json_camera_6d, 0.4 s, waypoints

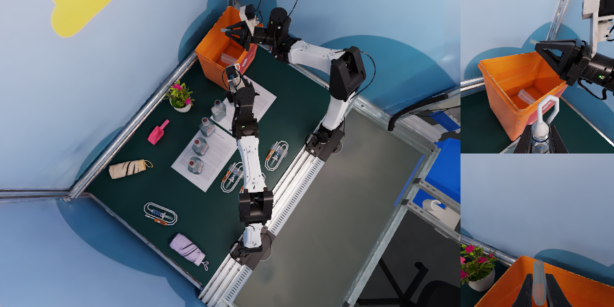R -6 -467 740, -99 -16 4, 16 -98 15, 11. L 26 -296 733, -12 -92 37, 93 -24 -27, 17. Camera 941, 0 -18 -98
{"right": {"position": [-0.006, -0.467, 0.740], "rotation": [-0.014, -0.157, -0.987, 0.161, -0.975, 0.153], "gripper": 0.011}, "left": {"position": [0.026, -0.296, 0.733], "rotation": [-0.333, -0.317, -0.888, 0.935, -0.235, -0.267], "gripper": 0.017}}

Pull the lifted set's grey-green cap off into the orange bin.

{"right": {"position": [-0.016, -0.476, 0.755], "rotation": [-0.062, -0.194, -0.979, 0.159, -0.970, 0.182], "gripper": 0.004}, "left": {"position": [0.023, -0.305, 0.742], "rotation": [-0.183, -0.275, -0.944, 0.976, -0.166, -0.141], "gripper": 0.000}}
